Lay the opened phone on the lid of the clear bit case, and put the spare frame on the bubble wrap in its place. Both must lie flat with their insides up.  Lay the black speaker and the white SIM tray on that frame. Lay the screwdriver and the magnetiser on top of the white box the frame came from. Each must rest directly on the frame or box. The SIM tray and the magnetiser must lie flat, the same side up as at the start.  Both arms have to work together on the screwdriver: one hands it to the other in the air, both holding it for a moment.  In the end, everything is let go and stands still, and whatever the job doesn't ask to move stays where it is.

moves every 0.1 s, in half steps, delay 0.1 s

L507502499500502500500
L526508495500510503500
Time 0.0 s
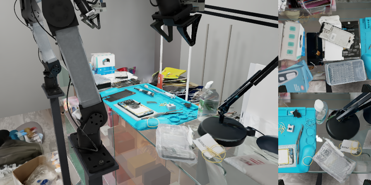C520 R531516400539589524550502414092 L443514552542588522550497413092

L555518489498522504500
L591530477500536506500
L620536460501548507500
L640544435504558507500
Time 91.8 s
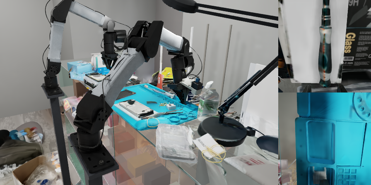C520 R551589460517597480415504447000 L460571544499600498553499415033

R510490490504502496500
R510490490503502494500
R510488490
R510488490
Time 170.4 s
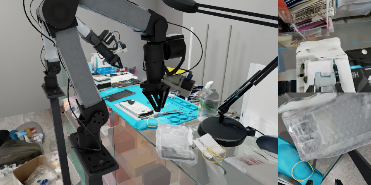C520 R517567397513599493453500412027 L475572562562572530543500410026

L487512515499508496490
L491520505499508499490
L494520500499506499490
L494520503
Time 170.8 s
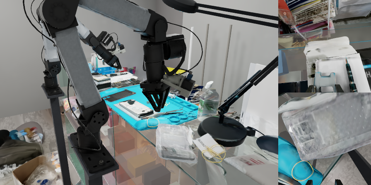C520 R517567397513599493453500412027 L473575564564572529542500409026

L493520501
L496518498
L497518497
L497512497
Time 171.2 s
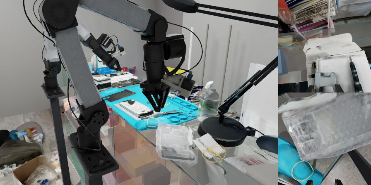C520 R517567397513599493453500412027 L473578565563572529541500409026

L497510497
L497510497
L497508497
L494508497
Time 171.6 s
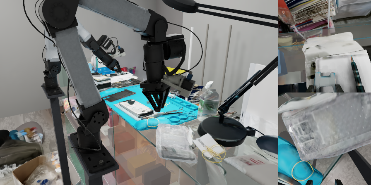C520 R517567397513599493453500412027 L473579565564571529541500409026

L494506497
L494506497
L494504497
L494504497
L496504496
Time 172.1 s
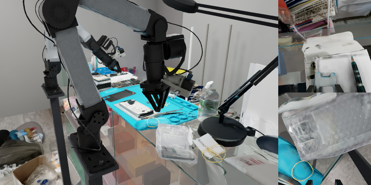C520 R517567397513599493453500412027 L473579565564571529541500409026

L496504496
L496502496
L497502497
L497502497
L497502497
L497502497
L497502497
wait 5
L499502499500500500514
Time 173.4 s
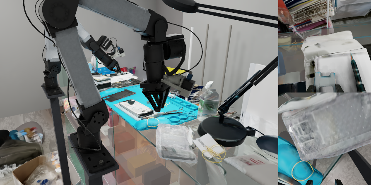C520 R517567397513599493453500412027 L473580565565571528541499409026

L499502499500500500514
L500500500500500500510
L508490506
L508490506
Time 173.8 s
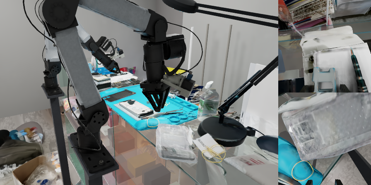C520 R517567397513599493453500412027 L471581564564572527541499409039

L508490506
L508490506
L508490506
L511478509
L514464512
L510442510
L504418507504500493500
L491402503507500490500
